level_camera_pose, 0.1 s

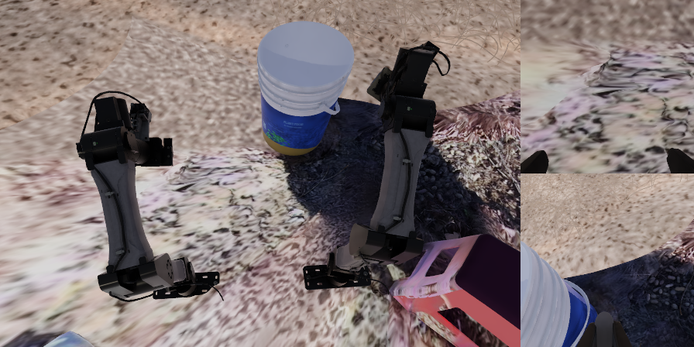R 318 535 550, 28 51 81, 83 29 -48, 12. L -290 642 420, -1 87 50, 100 -1 4, 92. Camera 931, -1 87 49, 100 1 0
R580634388528551581583529452012 L428660355499587550600499504092

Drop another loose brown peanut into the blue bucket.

R563615399509531595597519485008
